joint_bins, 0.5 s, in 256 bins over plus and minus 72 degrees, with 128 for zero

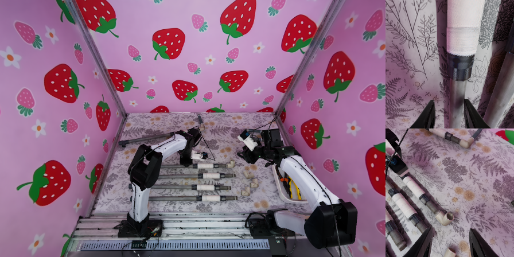R joints 7 70 55 -40 -25 -30, 309 -196 175, 49 49 -72, 70 -71 -1, 48. L joints -34 116 87 -60 -2 55, 323 95 41, 2 3 -100, -100 -1 -2, 36. Camera -133 45 894, 64 1 -77, -1 -100 -2

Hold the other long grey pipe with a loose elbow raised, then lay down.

128 128 128 128 128 128 130 128 128 128 128 128 128 99
